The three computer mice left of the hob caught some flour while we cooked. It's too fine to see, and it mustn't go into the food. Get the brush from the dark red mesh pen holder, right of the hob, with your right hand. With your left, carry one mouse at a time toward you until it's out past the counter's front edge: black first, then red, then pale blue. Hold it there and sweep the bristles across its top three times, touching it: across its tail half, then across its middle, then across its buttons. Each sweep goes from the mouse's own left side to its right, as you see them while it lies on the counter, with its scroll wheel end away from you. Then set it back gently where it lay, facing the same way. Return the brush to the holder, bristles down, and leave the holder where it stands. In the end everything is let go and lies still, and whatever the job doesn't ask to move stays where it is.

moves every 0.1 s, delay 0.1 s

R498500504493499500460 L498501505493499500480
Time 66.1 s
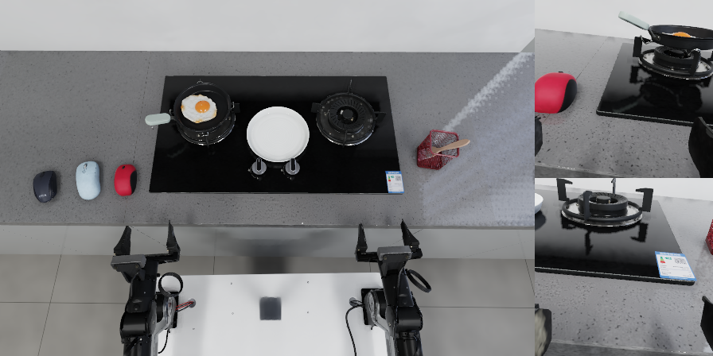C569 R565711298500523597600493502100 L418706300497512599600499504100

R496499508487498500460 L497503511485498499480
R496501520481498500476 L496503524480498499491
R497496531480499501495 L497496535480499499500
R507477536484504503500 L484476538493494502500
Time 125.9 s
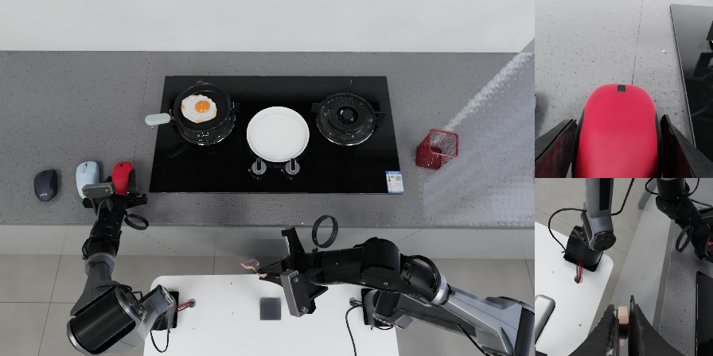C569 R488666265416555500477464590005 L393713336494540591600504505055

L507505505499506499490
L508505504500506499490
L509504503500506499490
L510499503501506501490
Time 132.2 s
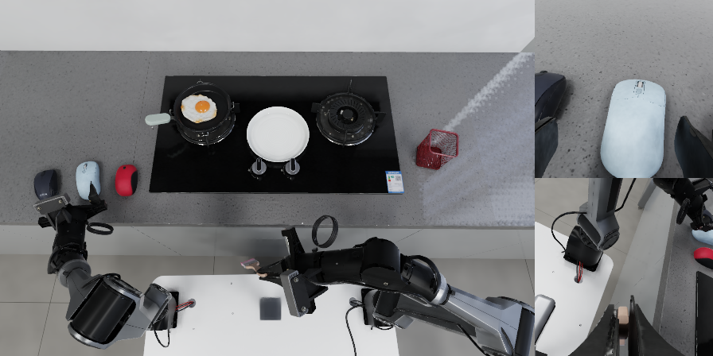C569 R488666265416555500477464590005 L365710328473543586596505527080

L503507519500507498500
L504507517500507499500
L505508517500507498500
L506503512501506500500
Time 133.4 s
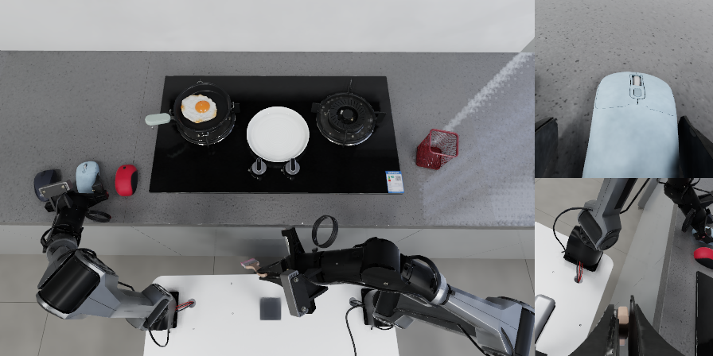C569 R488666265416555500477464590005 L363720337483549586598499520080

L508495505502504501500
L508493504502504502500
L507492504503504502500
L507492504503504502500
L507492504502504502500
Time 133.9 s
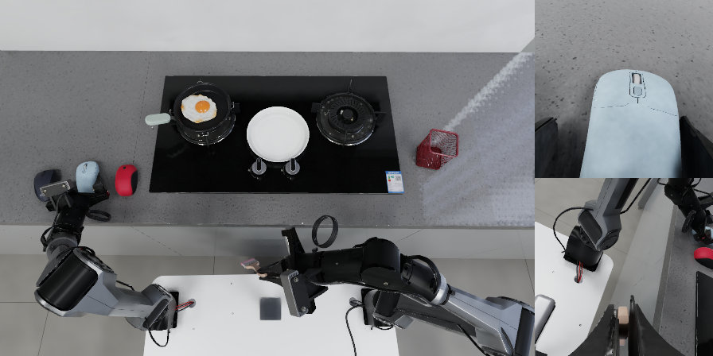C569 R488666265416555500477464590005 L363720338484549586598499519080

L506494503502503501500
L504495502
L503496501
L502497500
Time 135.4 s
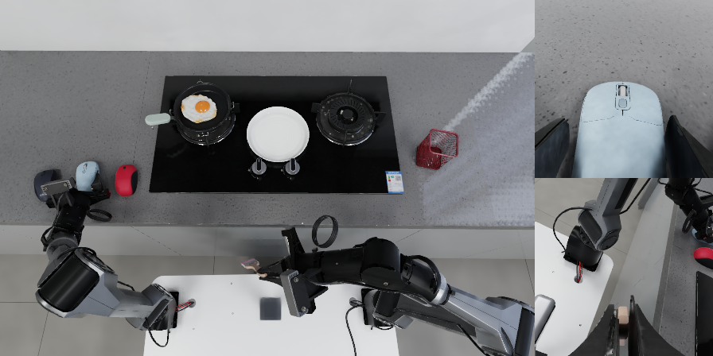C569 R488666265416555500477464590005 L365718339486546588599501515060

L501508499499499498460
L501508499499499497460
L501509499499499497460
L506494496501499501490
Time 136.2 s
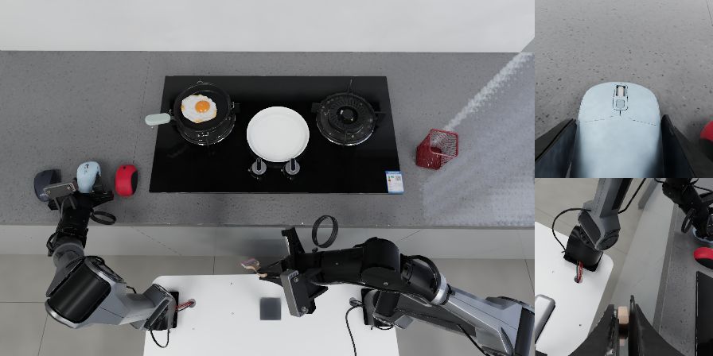C569 R488666265416555500477464590005 L372710335484540590599505516055

L526464479511491503490
L521470479512486499490
L516474479513483497490
L516485474511483498490
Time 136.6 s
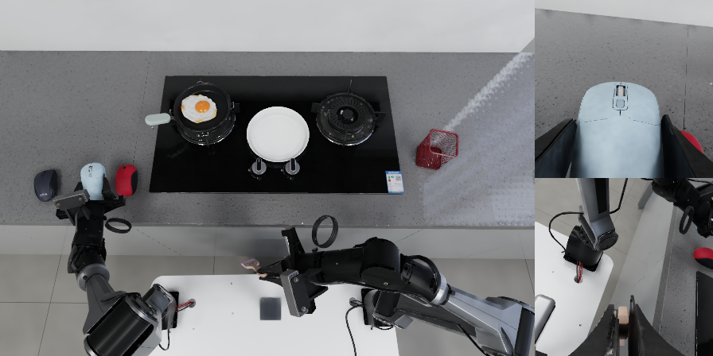C569 R488666265416555500477464590005 L382699328473528592596504527055

L517493470509485499490
L524502475505492499490
L530506482502499500490
L534503495501507501490
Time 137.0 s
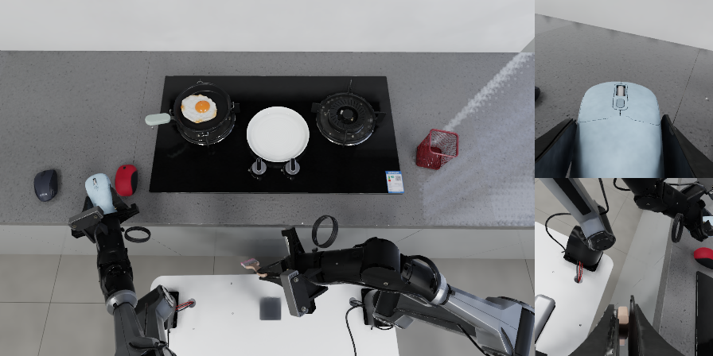C569 R488666265416555500477464590005 L390699319463521590592499538055

L535499504501512502490
L537494512502516502490
L540492516502519503490
L542493515502521503490
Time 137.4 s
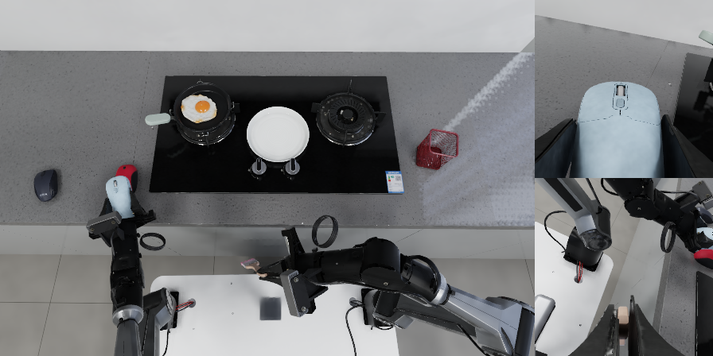C569 R488666265416555500477464590005 L400700319474521594596499527055

L544492515502522504490
L546492513502523503490
L547493511502523502490
L547494508502523501490
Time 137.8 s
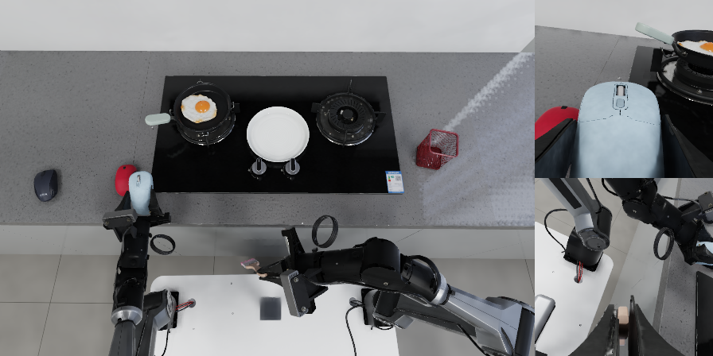C569 R488666265416555500477464590005 L414700322494521598600500506055

L547494505502523501490
L547497503500523501490
L547499500499523501490
L546499498499522502490
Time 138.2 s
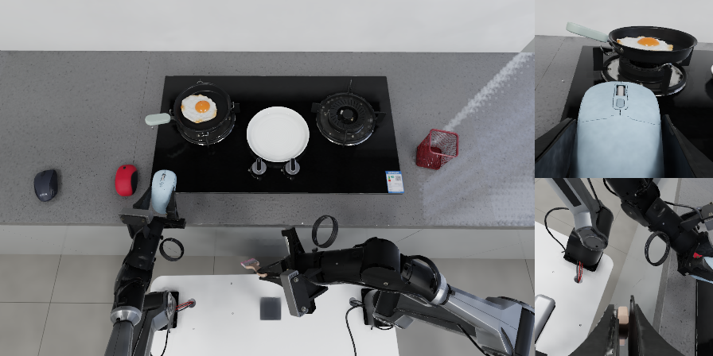C569 R488666265416555500477464590005 L428700321517520596598500483055

L545497496500522502490
L544495493500522502490
L545494490501523502490
L545495486501523503490
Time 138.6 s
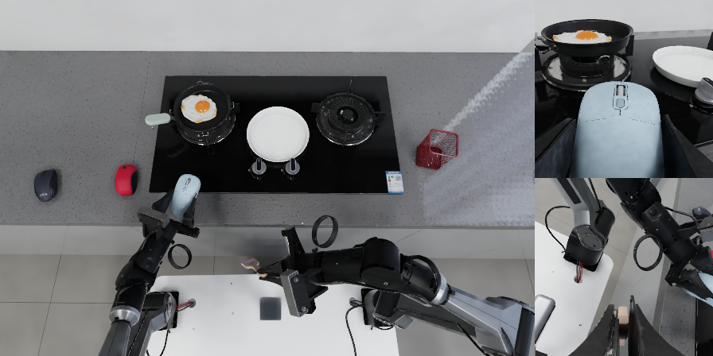C569 R488666265416555500477464590005 L442700318539521590592502460055

L543495484501524504490
L541496481500523504490
L540497478500523504490
L537499476499522504490
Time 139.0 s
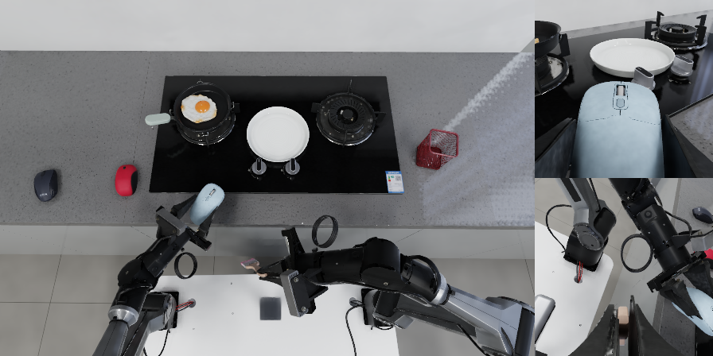C569 R488666265416555500477464590005 L457700310562524574575506435055

L534499475499522504490
L531500473499522504490
L529501471499521504490
L525503470499520505490
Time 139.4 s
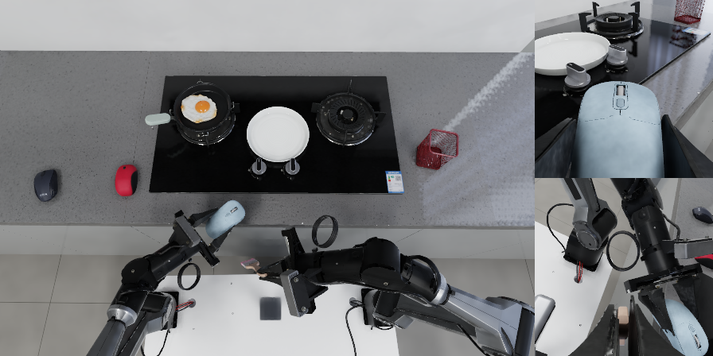C569 R488666265416555500477464590005 L467701301577527558558508419055

L521503473498518505490
L515502482498513504490
L511502486498510503490
L508502490498507503490
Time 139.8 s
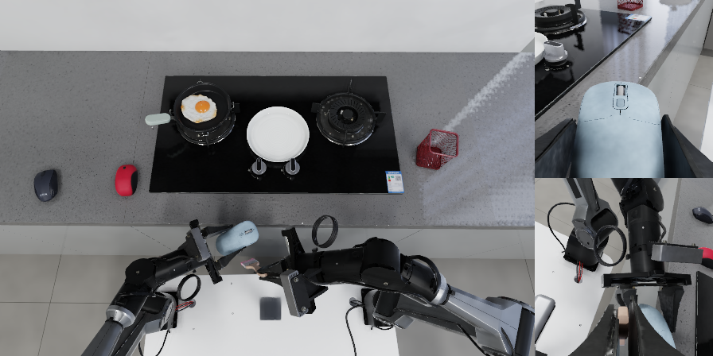C569 R488666265416555500477464590005 L473703290586532540538510408055

L506501492498506502490
L504500498499503502490
L503499500499502501490
L503499501499501501490
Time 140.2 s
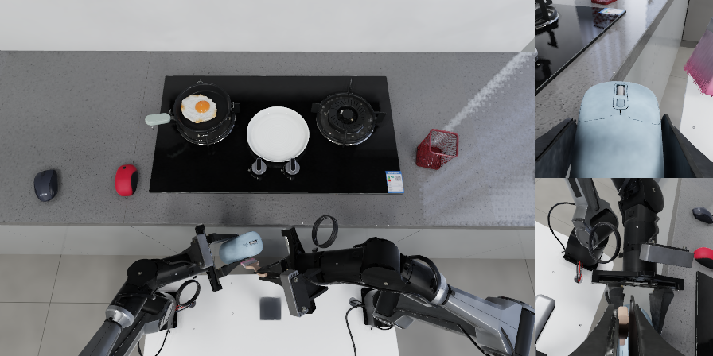C569 R488666265416555500477464590005 L475704285589534531529510405055

L503499501499501501490
L503500501499501502490
L502500502499501502490
L502500502499501502490
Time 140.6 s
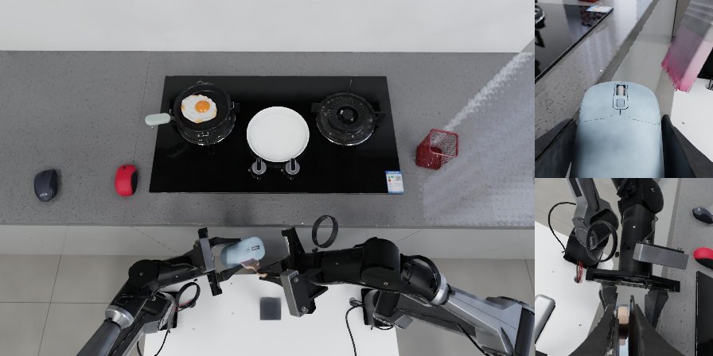C569 R488666265416555500477464590005 L476705282590535526524510404055

L501499504
L501498506
L500498509499497500490
L500498510499497500490
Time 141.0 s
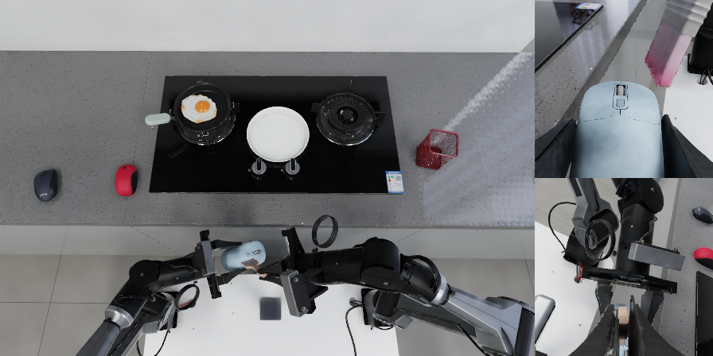C569 R488666265416555500477464590005 L477705280590537523520511403055

L500497511499496500490
L500497511499496500490
L499498510499496500490
L499500508499497500490
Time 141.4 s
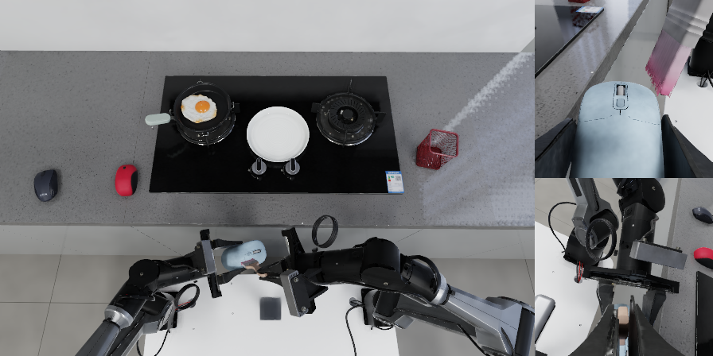C569 R488666265416555500477464590005 L477704280590536524521511403055

L499501506499497500490
L499501505
L500501503
hold
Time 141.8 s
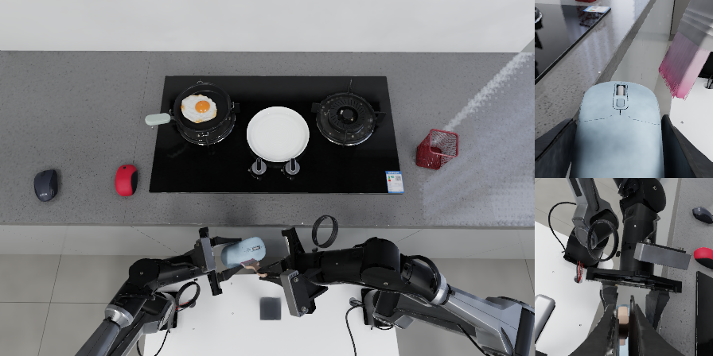C569 R488666265416555500477464590005 L477704282590536526524511403055

hold
hold
hold
R488499507
R475498515499499500495
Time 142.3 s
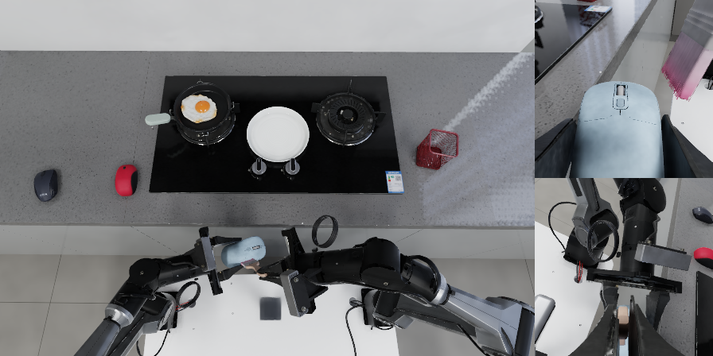C569 R487666266417555500476464590005 L477704282590536526524511403055

R473498516
R470503516497499499495
R468507516497499497495
R468508516497500497495
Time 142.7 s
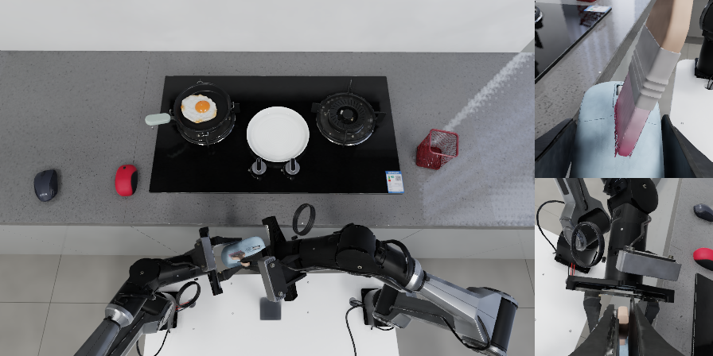C569 R479668271418558499475466591005 L477704282590536526524511403055

R479510510497500497495
R491510503497500497495
R500502495498499500495
R504497489499498501495
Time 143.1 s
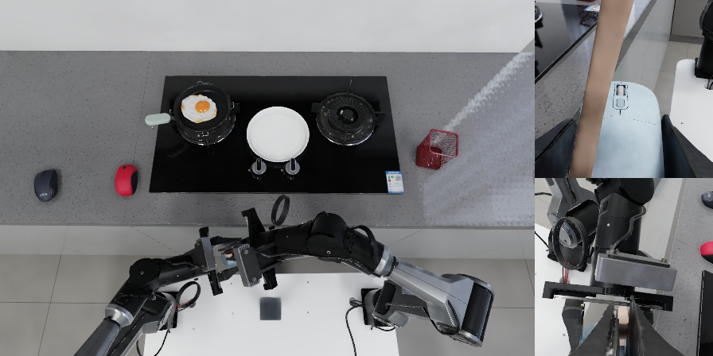C569 R471672276421562497473470592005 L477704282590536526524510403055

R506497484499496501495
R508497479499495501495
R510499475499495501495
R510502473498494500495
R510506475497495499496
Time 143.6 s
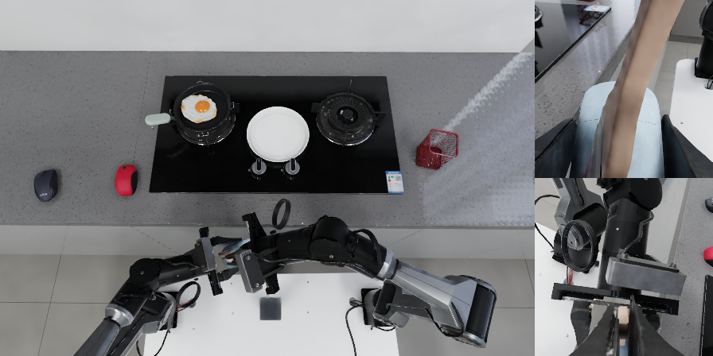C569 R472672272421561496471469590005 L477704282590536526524510403055

R509509477497495497496
R510497479499495501496
R512483481500496504496
R515479496501501505496
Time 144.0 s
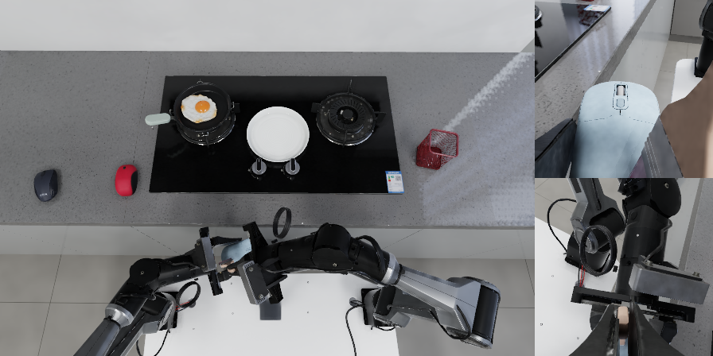C569 R474672267421561492467469589005 L477704282590536526524510403055

R517478510501506506496
R516487523500509504496
R515496530499511501496
R510505519498507499496
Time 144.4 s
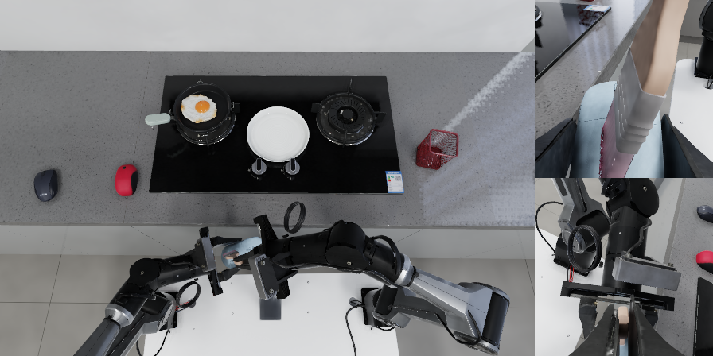C569 R477668275418558501477466591005 L477704282590536526524510403055

R506511506497503497496
R505510493497499498496
R506506487498498499495
R507504482498496499495
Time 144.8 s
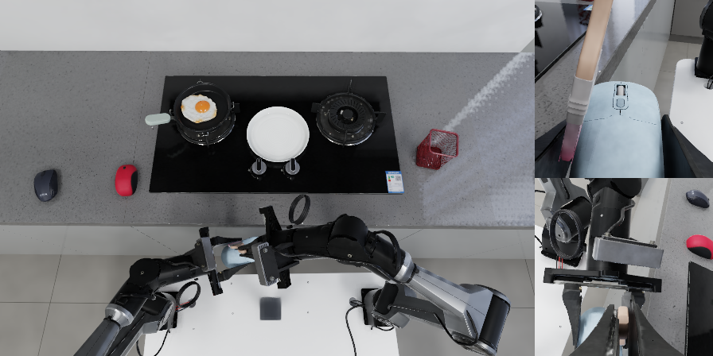C569 R479671277420560502479468592005 L477704282590536526524510403055

R508501478499495500495
R510502475499495500495
R510504474498494500495
R510507477498495499495
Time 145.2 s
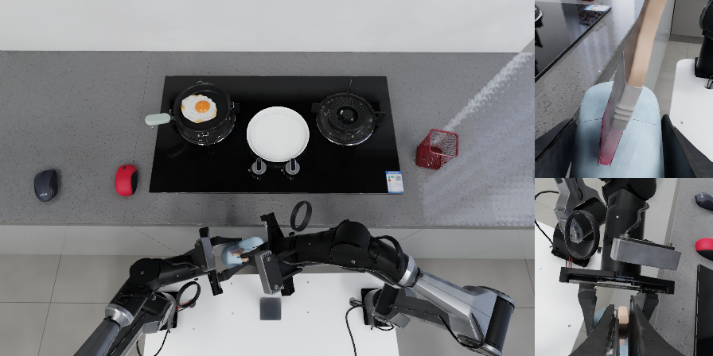C569 R480671272419559499475467591005 L477704282590536526524510403055

R509509479498495498496
R509498480499496501496
R509486483501496504496
R515485501501503505496
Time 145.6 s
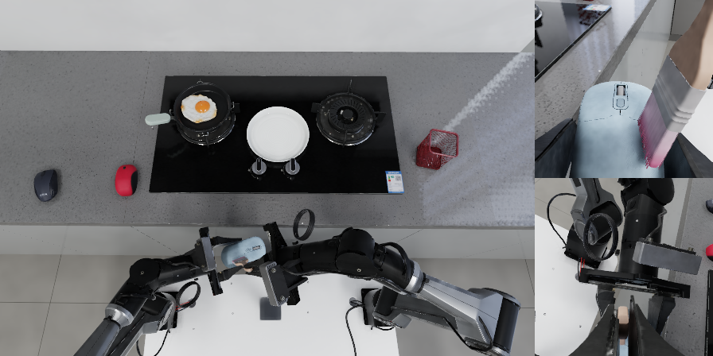C569 R482670267419558496472467590005 L477704282590536526524510403055

R520487517501509504496
R521498529500513501496
R521510533498514498496
R515513523497510498496
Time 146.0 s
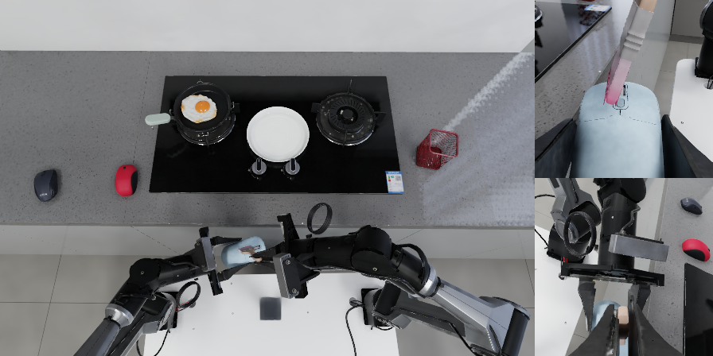C569 R486667274417556506483464592005 L477704282590536526524510403055

R509514510497505497495
R504514500496502497495
R504510493497499498495
R505508488498498499495
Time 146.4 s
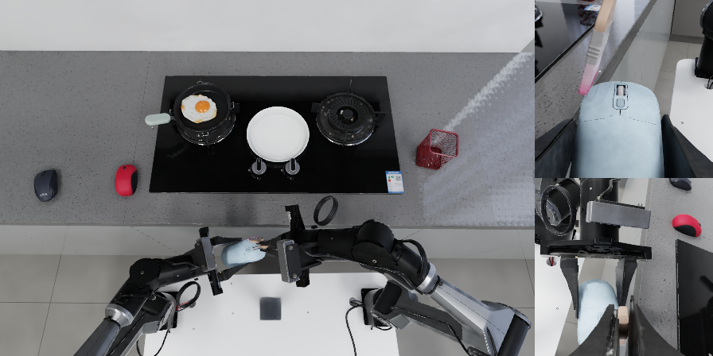C569 R489671279420558511488467594005 L477704282590536526524510403055

R507506482499496500495
R508505478499495500495
R508506476499495500495
R508507475498494500495
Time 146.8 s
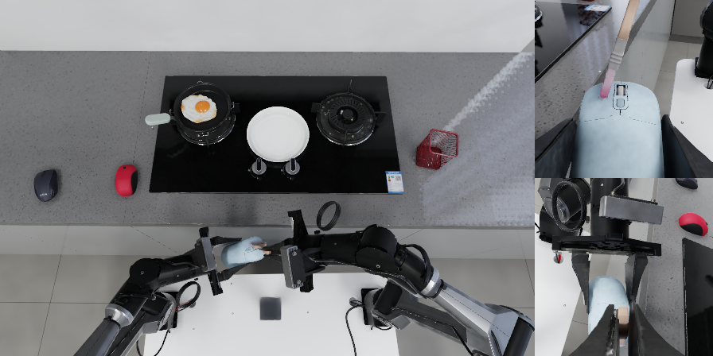C569 R491673276419558509486467593005 L477704282590536526524510403055

R508509476498494499495
R508511477498494499496
R495493477499492502496
R483474478502490505496
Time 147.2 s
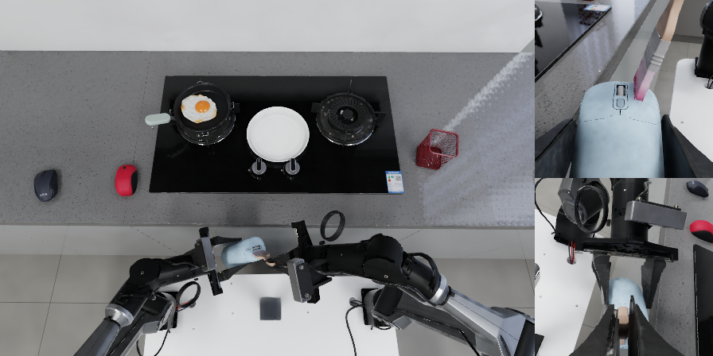C569 R493673270419558505482466592005 L477704282589536526524510403055

R485475484501492505496
R491486491500496503496
R497498496
R498501496
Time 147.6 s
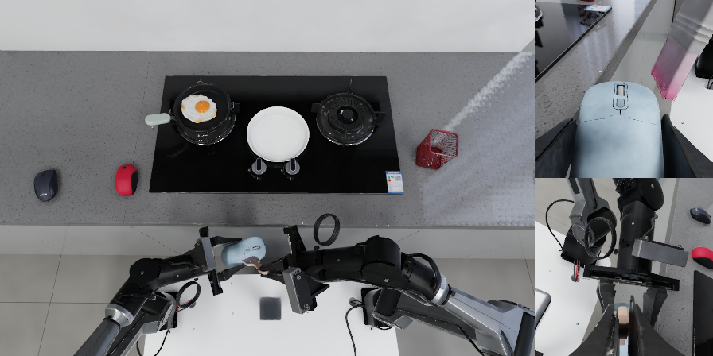C569 R489667267416554501477463590005 L477704282590536526524510403055

R499500496
R499500496
R499500497
R499500498
hold
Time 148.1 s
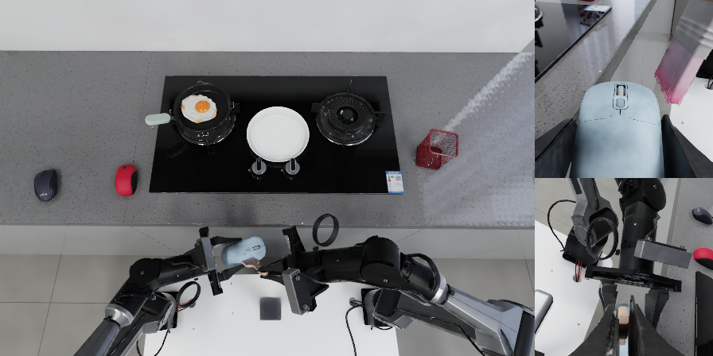C569 R488667266416554500476463590005 L477704282590536526524510403055

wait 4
R503495514498506501495 L495497512500494498490
R506490529497512501495 L490494524501488496490
R507488533496514502495 L489493527501486495490
R512490536495516502495 L486493529501484495490
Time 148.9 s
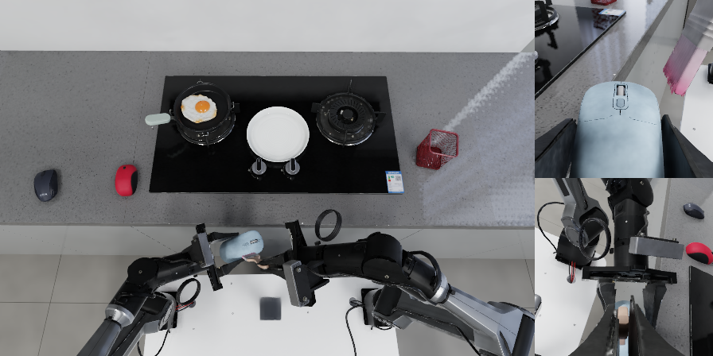C569 R489665271415553504483465592005 L475703287588533533532510406055

R516492537494518502495 L482494532501482495490
R515495530495515501495 L483497528501484496490
R519495529495516501495 L480499528500483497490
R524495531495518502495 L476500529500482496490
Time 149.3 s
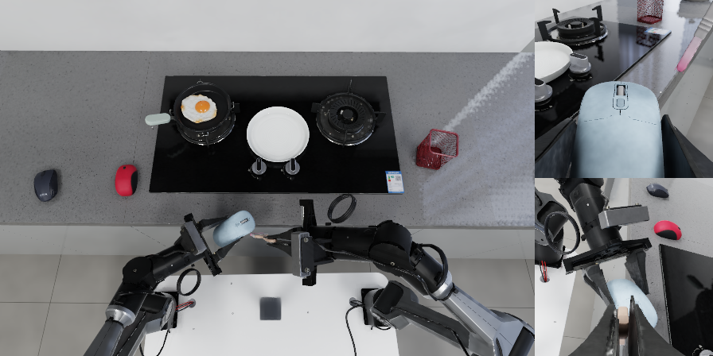C569 R493663282416552517501471596005 L471698297583526550549510414055

R522495525496515502495 L480502524499485497490
R525495524496516502495 L477503524499484497490
R528495525495517503495 L473503525499482497490
R524495521496514503495 L477504520499485498490
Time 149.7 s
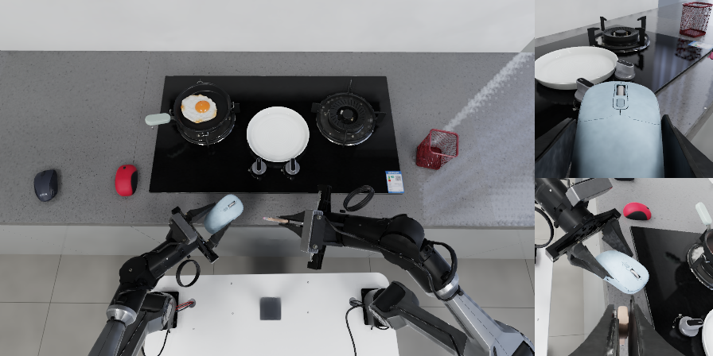C569 R501662293421552531523478595005 L462696307571521567567508427055

R526495520496515503495 L473504519499484498490
R529496521495517503495 L470505520498483498490
R525496517496515503495 L475505516498486498490
R526496516496515503495 L473505515499486498490
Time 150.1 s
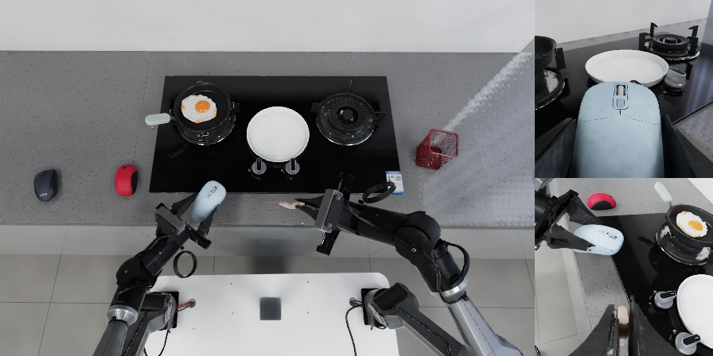C569 R509661299425552541538483591005 L454696313558519579580506440055

R529496516496516504495 L470505514499485498490
R533496517496518504495 L465504514500483498490
R534496516496519505495 L463503513500482499490
R534497515495519505495 L462501511502482500490
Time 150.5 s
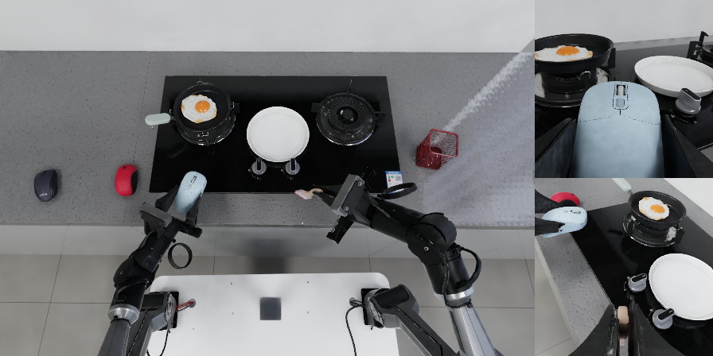C569 R520659306433551555558489581005 L440696320538517591592502462055

R534498513495519505495 L462499509503482500490
R534499511495519505495 L461497506503483501490
R534499510496519505495 L461496504504483502490
R525500507497514504495 L472496502503488503490
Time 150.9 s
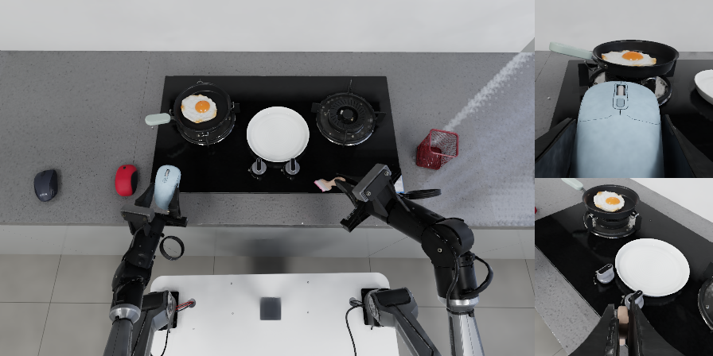C569 R531658310444550566575497566005 L425695323514515598599501486055

R525500505497514504495 L473496500503488504490
R528501505496515505495 L469496499503486504490
R524501504496513504495 L475496498503489504490
R524501503497514505495 L473496496503488504490
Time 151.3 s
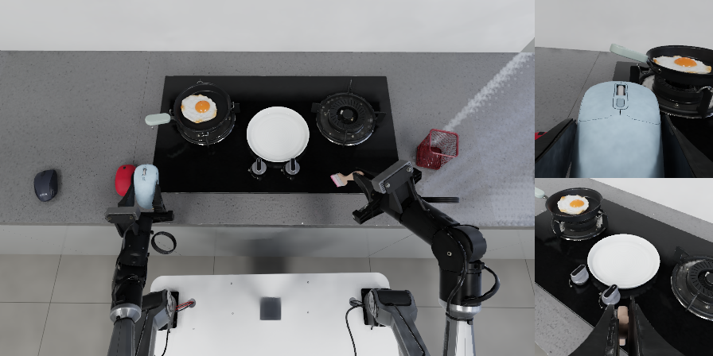C569 R540657313453550573585502553005 L413695324495515599600502505055

R527500502497515505495 L469496493503487504490
R524500502498513504495 L474496494503489504490
R525501501497514505495 L473495493502489504490
R527501500498516506495 L471494492502488505490
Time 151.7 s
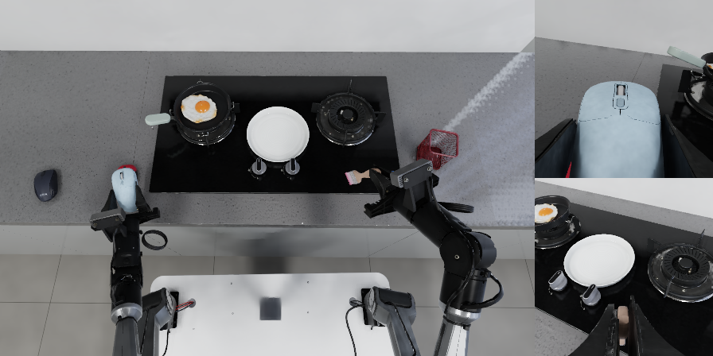C569 R547657313462549578591507540005 L403696322479515597598501521055

R523501499498513505495 L477494493502490505490
R525501499498514506495 L476490500502494506490
R529502499497516506495 L473488507501496506490
R535500505497518508495 L474487520499504505490
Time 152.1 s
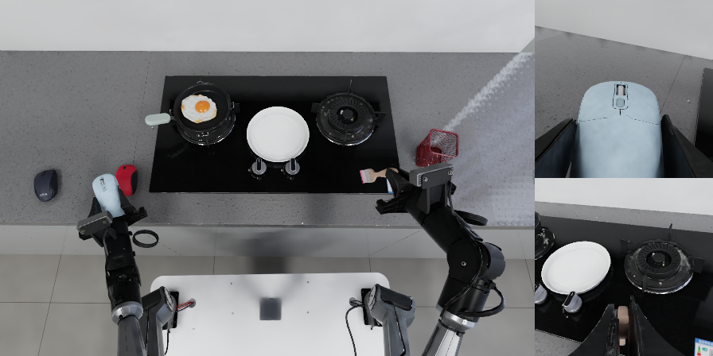C569 R555655312474548584596512524005 L391697319463517591593501537055

R539498510496518508495 L480487531497513504490
R532497511497514507495 L491488530498516503490
R533498516496511507495 L498497525496517504490
R535498519496510507495 L500504520494517505490
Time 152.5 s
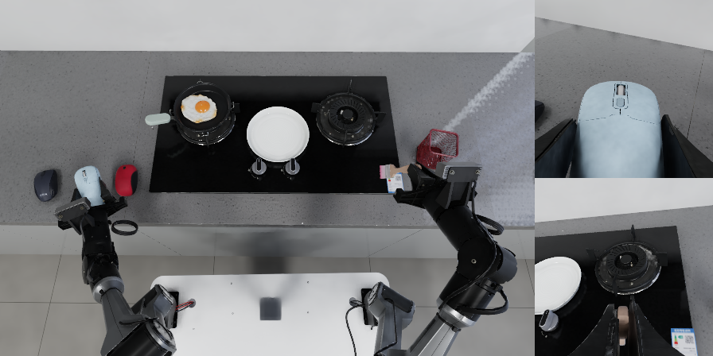C569 R566654314487548587598519504005 L380696325466524591594503535055

R537498521496510507495 L499507518493517505490
R539499520496510507495 L498508516494515504490
R540499518496510507495 L499508514495513504490
R540500517496510506495 L498507513496512503490
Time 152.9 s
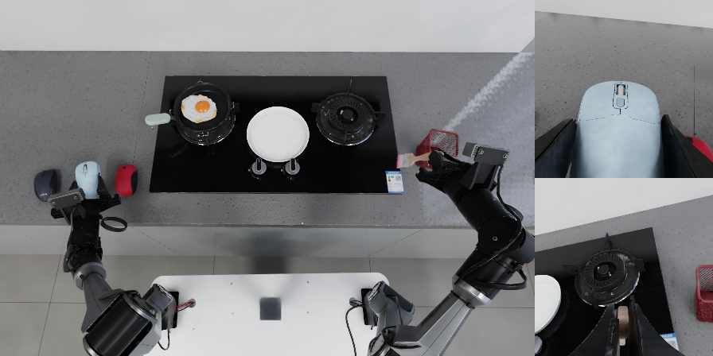C569 R579652321493551586596526492005 L377701330476532592597508523055

R541501514497510506495 L496506514497510502490
R542502512497510507495 L494505515498508501490
R542502510497510506495 L494505515499507500490
R541502508498509506495 L494504513500506499490
